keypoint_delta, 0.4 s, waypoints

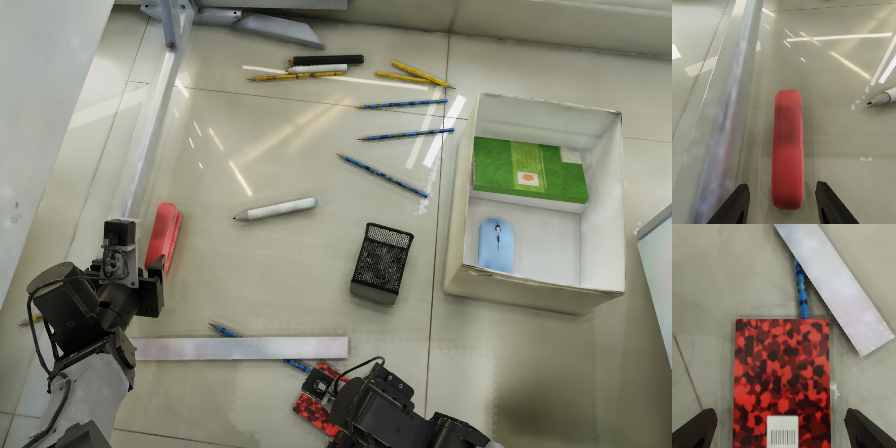R 20 803 33, -39 89 24, 53 0 85, 91. L -291 777 250, 5 61 79, 99 6 -11, 50. Camera 845, 0 93 37, 100 0 0

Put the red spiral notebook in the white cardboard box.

R487512508507507491512506498 L498523520515510486507517492
